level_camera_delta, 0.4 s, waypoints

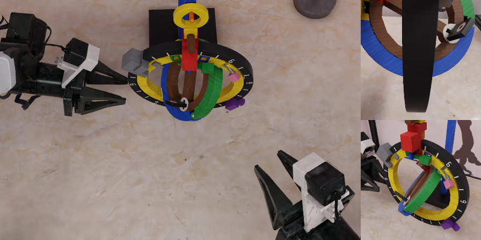R 125 551 161, -50 17 85, 86 -1 51, 36. L -108 688 345, 98 19 -6, -5 -6 -100, 36. Camera 845, 0 92 39, 100 0 0

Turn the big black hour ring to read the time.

R500500500500500500499 L524498503504498501501
